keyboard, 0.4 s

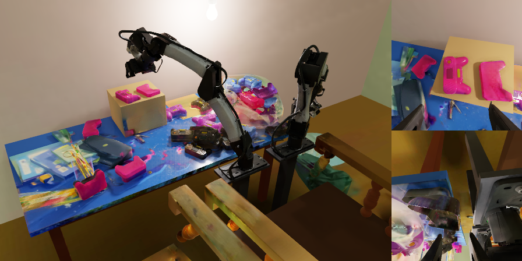R 473 779 1283, -42 88 -22, 40 -4 -92, 30. L -265 547 1287, -51 69 51, 73 4 68, 75. Camera 864, 0 55 84, 100 0 0

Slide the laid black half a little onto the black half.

R> a9 f19 s7 k2 l1 L> x1
